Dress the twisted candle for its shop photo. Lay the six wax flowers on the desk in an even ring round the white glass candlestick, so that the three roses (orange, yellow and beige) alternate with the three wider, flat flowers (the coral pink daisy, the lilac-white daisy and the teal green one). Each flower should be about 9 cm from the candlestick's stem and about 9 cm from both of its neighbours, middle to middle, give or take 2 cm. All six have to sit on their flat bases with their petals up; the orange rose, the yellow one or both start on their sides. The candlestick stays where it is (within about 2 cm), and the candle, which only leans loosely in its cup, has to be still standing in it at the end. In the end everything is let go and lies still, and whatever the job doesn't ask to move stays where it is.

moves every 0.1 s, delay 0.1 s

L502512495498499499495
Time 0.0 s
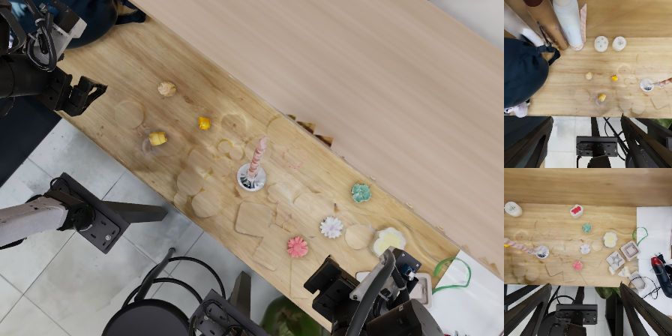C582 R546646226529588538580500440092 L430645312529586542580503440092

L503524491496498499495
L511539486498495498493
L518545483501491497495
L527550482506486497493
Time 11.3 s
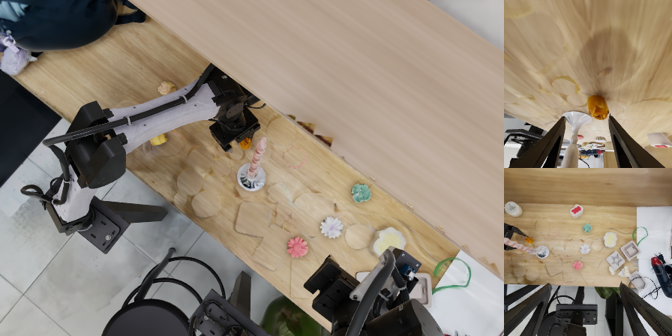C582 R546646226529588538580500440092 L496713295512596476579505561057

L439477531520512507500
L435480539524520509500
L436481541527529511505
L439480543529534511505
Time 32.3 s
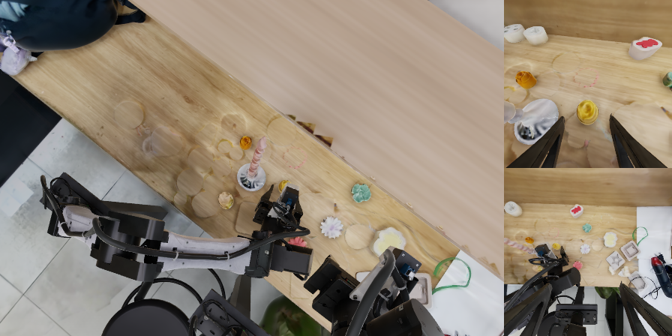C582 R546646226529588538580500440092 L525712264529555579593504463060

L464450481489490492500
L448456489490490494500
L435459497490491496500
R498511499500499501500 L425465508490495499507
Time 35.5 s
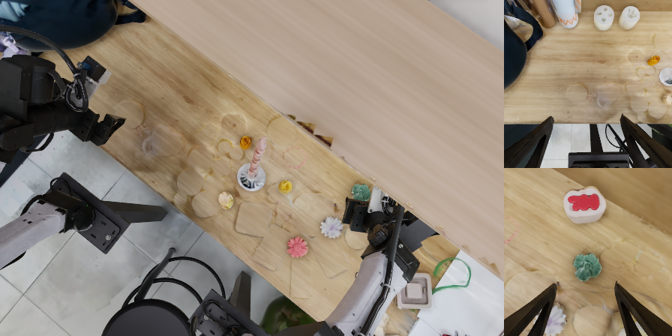C582 R573710259506587549599501486078 L427677307531586541579500439091

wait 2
R499507503
R498515505
R497523508499499501500
R495529507497500503500
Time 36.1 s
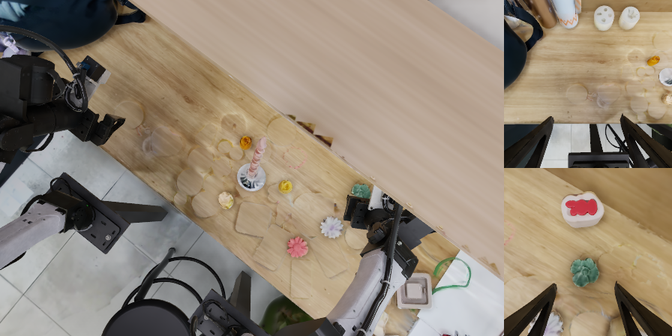C582 R574711261508586551599499487078 L427676307531586541579500439091

R496527506497500503500
R499520506
R501509505500501500500
R503503504501501499500
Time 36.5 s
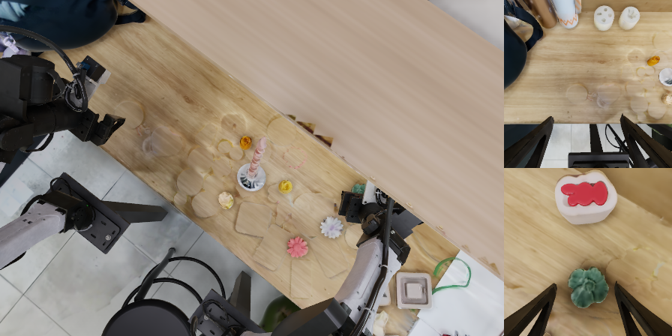C582 R573720264505587549599501487078 L427676307531586541579500439091

R502500502
hold
hold
hold
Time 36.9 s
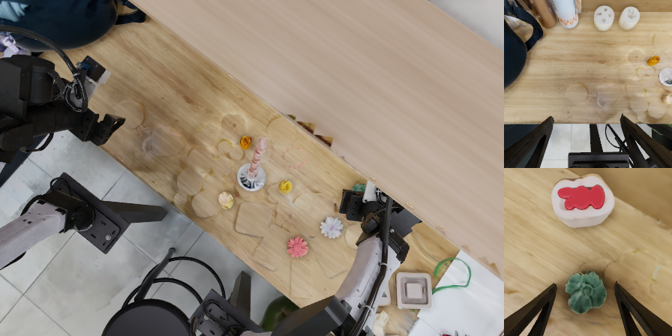C582 R574720265506587549599500487078 L427676307531586541579500439091

R500501499500500500460
R500501499500500500460
R500501499500500500460
R499502499500500500460
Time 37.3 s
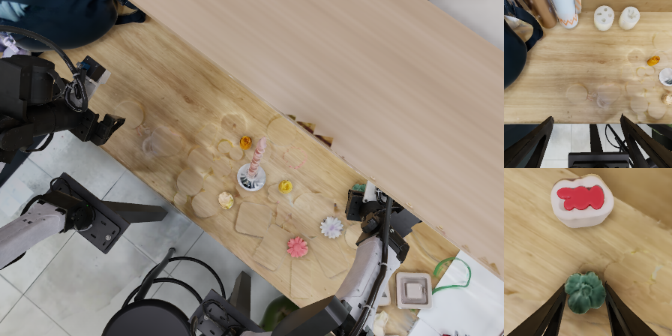C582 R574720265507587550599500487049 L427676307531586541579500439091

R499501499500500500460
R498502498500500500460
R498502498
R498502498
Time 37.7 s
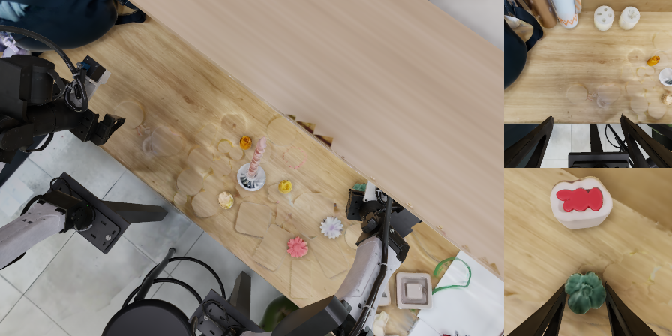C582 R574719265507586550599499487049 L427676307531586541579500439091

R497503497
R497503497
R498502498
R498502498
